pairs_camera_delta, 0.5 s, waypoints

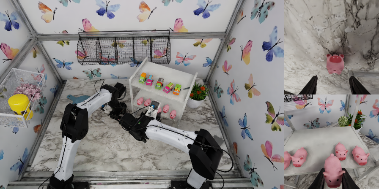R 76 96 800, 49 -41 77, 85 41 -33, 26. L -127 143 974, 23 68 70, 33 -73 60, 53. Camera 893, 0 -63 -77

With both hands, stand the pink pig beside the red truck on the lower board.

R: position x=+13 y=-15 z=+30 rotation rx=+0.7 ry=-0.1 rz=-2.0 grip=-3 | L: position x=+8 y=+20 z=+25 rotation rx=+0.5 ry=+0.3 rz=+0.5 grip=+1
